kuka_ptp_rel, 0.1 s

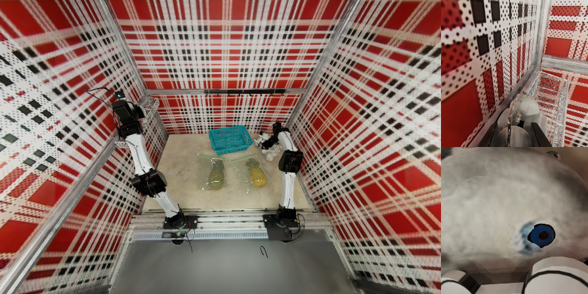R joints -7 143 137 -67 -12 -46, 550 -332 79, 30 18 -94, 65 -76 7, 80. L joints 28 107 128 -25 2 -1, 489 557 489, 90 43 -8, 43 -90 1, 32. Camera -136 66 883, 64 -1 -77, -1 -100 0

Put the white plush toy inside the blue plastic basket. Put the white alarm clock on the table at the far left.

R: PTP_REL {A1 0.01, A2 0.71, A3 0.06, A4 -0.28, A5 0.26, A6 0.24}
R: GRIP(39.6)
L: PTP_REL {A1 0.01, A2 0.26, A3 0.28, A4 -0.02, A5 -0.13, A6 0.08}
L: GRIP(0.0)
